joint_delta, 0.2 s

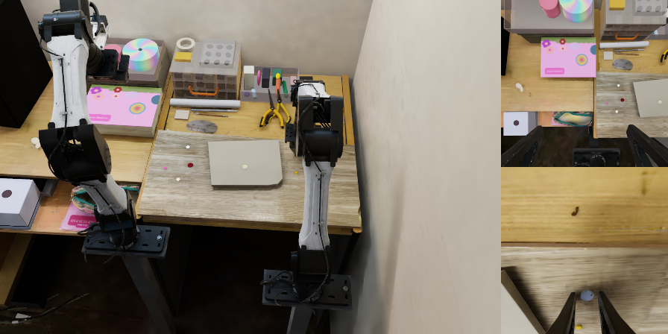R joints 3 129 96 -58 1 2, 408 -131 13, 0 -1 -100, 21 -98 1, 27. L joints 14 78 98 -84 6 12, 258 343 315, 44 11 -89, 22 -98 -1, 95. Camera -445 -221 1056, 58 17 -80, 28 -96 0

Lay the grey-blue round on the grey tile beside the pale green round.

R500500500500500500501
